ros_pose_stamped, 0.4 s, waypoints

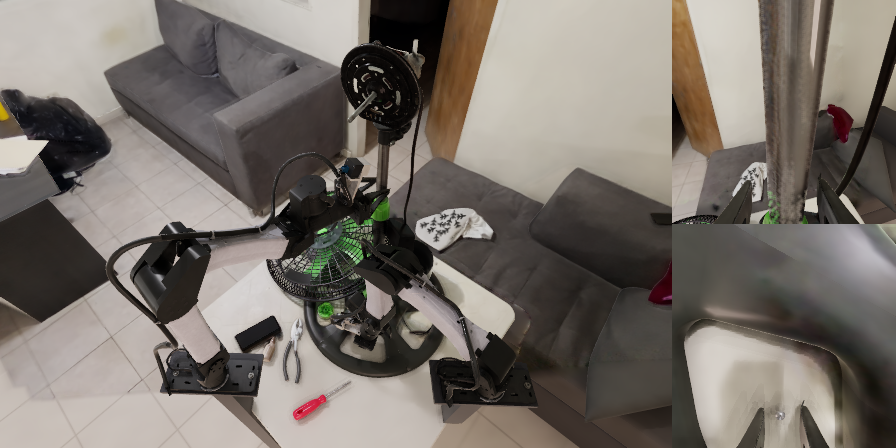R 217 -45 16, 6 19 -98, 94 -34 0, 21. L 343 -63 609, 57 -82 -1, -82 -57 0, 41. Camera -247 -6 1200, 63 5 -78, 4 -100 -3
right_pose: {position: {x: 0.2169, y: -0.0453, z: 0.0157}, orientation: {x: -0.814, y: -0.572, z: -0.080, w: 0.058}}
right_gripper: {position: 0.0215}
left_pose: {position: {x: 0.3432, y: -0.0631, z: 0.6090}, orientation: {x: 0.631, y: -0.331, z: 0.622, w: 0.325}}
left_gripper: {position: 0.0411}

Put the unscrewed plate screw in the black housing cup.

right_pose: {position: {x: 0.2125, y: -0.0487, z: 0.0111}, orientation: {x: -0.816, y: -0.571, z: -0.074, w: 0.055}}
right_gripper: {position: 0.0225}
left_pose: {position: {x: 0.3479, y: -0.0705, z: 0.6005}, orientation: {x: 0.637, y: -0.325, z: 0.622, w: 0.319}}
left_gripper: {position: 0.0404}
